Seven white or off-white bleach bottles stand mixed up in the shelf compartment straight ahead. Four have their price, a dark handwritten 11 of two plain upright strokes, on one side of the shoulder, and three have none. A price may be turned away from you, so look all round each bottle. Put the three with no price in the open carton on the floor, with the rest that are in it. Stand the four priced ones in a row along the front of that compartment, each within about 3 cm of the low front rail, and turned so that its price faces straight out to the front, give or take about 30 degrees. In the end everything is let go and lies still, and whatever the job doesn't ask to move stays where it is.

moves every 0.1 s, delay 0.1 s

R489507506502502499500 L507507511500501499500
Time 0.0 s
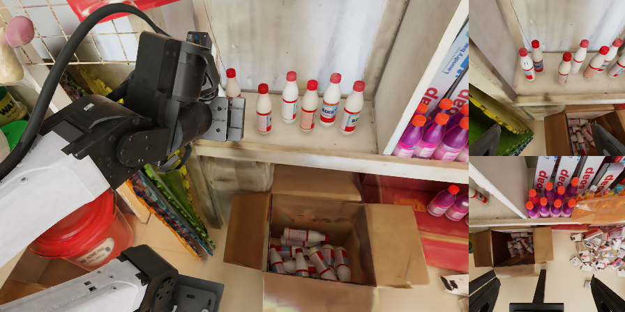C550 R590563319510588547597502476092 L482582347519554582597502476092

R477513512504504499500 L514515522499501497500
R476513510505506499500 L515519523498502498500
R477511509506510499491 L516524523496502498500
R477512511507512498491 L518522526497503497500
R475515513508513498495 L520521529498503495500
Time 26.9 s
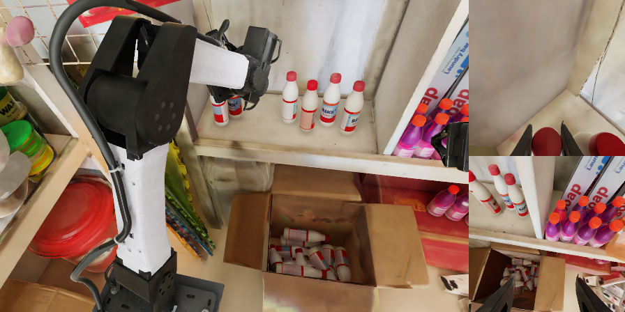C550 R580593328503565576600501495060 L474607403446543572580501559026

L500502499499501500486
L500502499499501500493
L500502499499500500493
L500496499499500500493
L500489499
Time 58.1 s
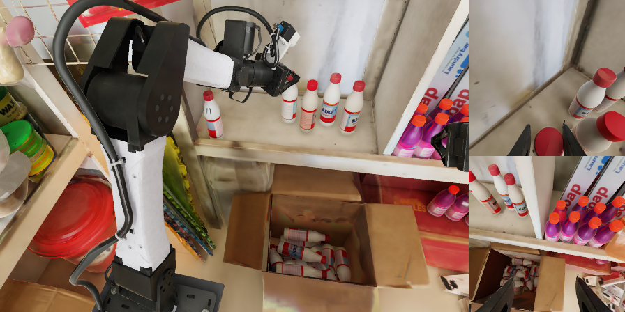C550 R580593328503565576600501495060 L526607401577544547553499415028

L500503498499500500486
L499503498499501500486
L499503498499501500493
L500503498499501500493
L499496498499500500493
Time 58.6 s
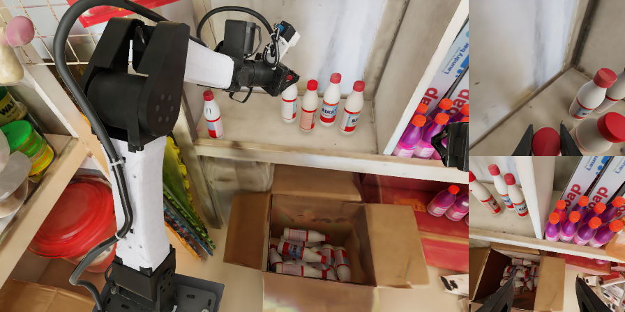C550 R580593328503565576600501495060 L526607401577544547553499415025

L499489498
L497485497499497500490
L495480496500493500490
L491480495500485500490
L486480493501479499490
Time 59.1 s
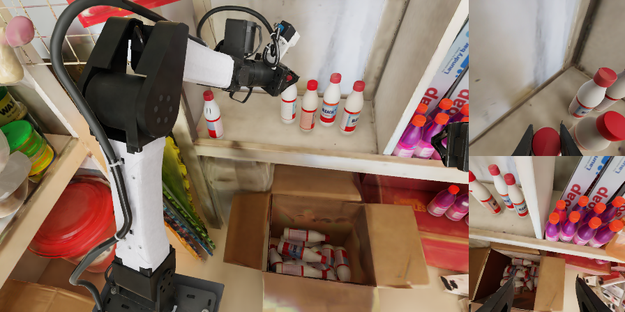C550 R580593328503565576600501495060 L526607400575546549555498417025

L483480494502475499490
L479479496502472499490
L477479498503470499490
L476478499504469498490
L475478500504468498490
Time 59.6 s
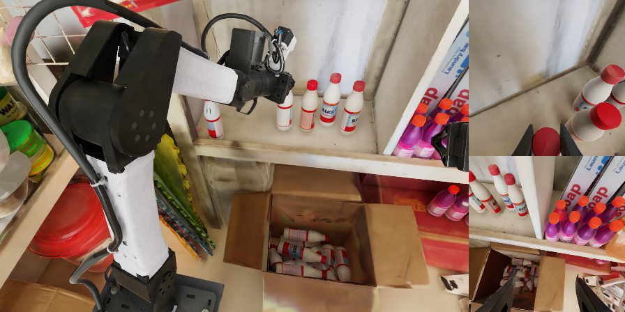C550 R580593328503565576600501495060 L522607395558548566576499435025

L473478499504467498490
L472477499505467498490
L471477498505467498490
L471477498505467498490
L470476497505467498490
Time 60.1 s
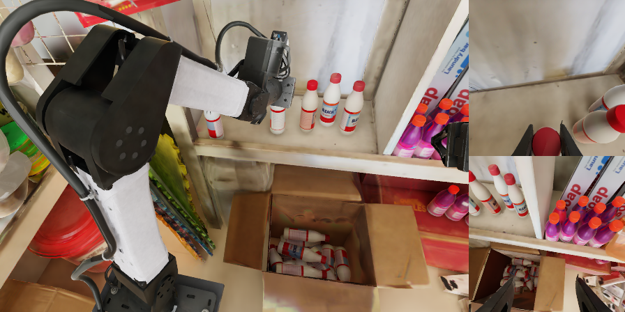C550 R580593328503565576600501495060 L516606393530549582594501465025

L470476496506467498490
L470475496506466498490
L470474497507466498490
L469473498507466499490
L471473498508466498490
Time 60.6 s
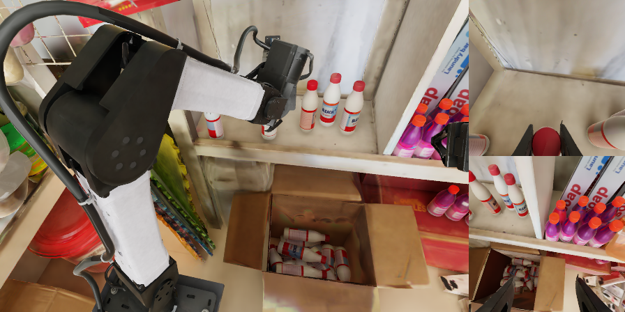C550 R580593328503565576600501495060 L508607389499551586600504499025

L475473499510466497490
L478474500511467496490
L478476499511467496490
L479475499512467496490
L482474500514469495490
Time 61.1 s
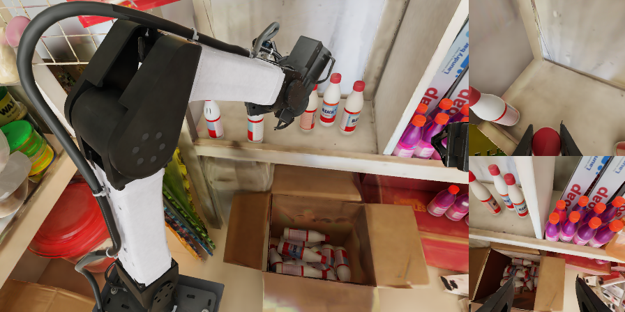C550 R580593328503565576600501495060 L499606385465551578593512534025

L489474503516476494490
L491478504516480494490
L492482503513483496490
L493485502512485497490
L496488504512488497490
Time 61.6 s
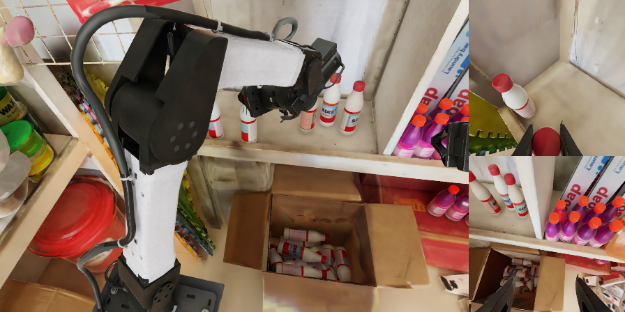C550 R580593328503565576600501495060 L494604383445548568581510558025

L498489505511492498490
L499490505509494499490
L499488504508496500490
L500486505507497500490
L500484505507498501490
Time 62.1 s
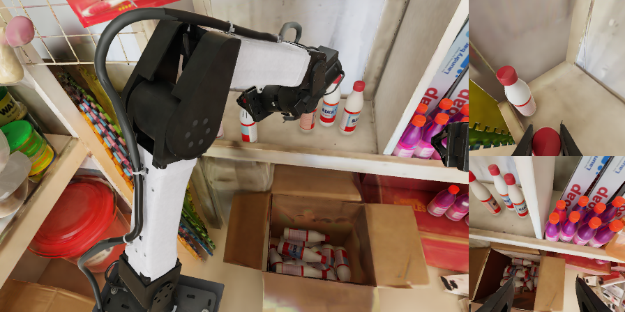C550 R580593328503565576600501495060 L493606382441547566576505565025

L500484505506499502490
L500485505506499502490
L499485504505499502490
L500486504505499502490
L500490503503499501490
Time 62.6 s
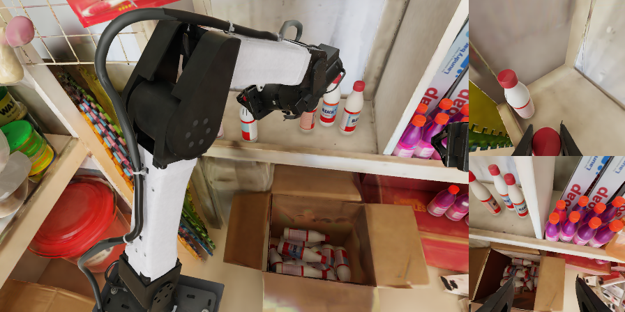C550 R580593328503565576600501495060 L494605383440545567575502566025

L500495501
hold
hold
hold
hold
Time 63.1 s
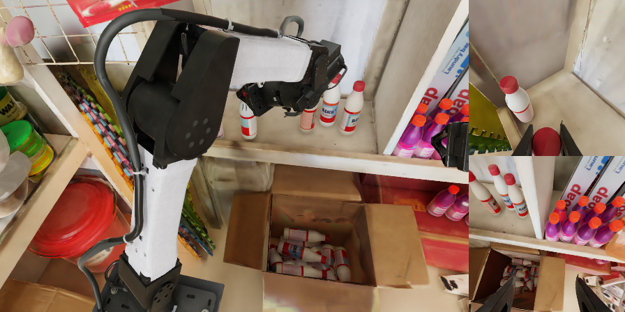C550 R580593328503565576600501495060 L493602384439543567575501566025

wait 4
L500504500
L500509500
L500511499
L499513499
L498512498
L497511497
L496511496
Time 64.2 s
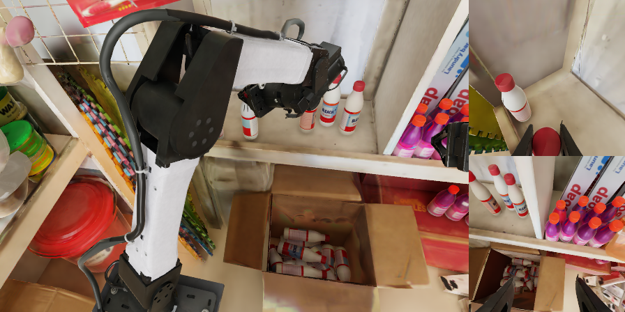C550 R580593328503565576600501495060 L494604385440543568575500566025

L496511496
L496511496
L496510496
L497508497
L499504498
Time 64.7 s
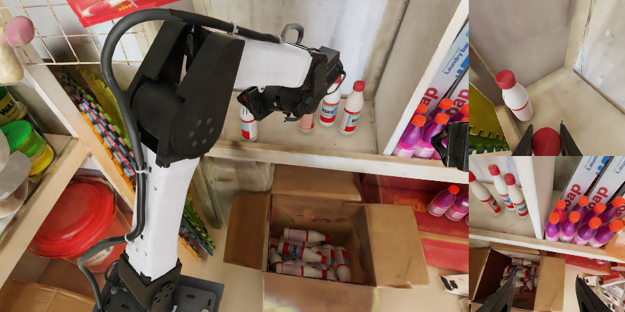C550 R580593328503565576600501495060 L494606384439543567575502566025

L500502499
hold
L500501500500500500514
L500501500500500500505
hold
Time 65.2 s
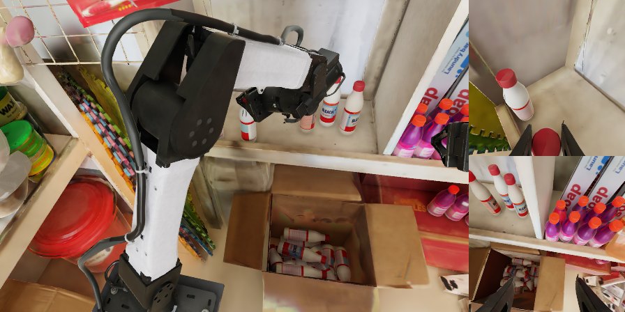C550 R580593328503565576600501495060 L493606384439543567575502566030

hold
hold
hold
hold
L500501500500500500524
L500501500500500500524
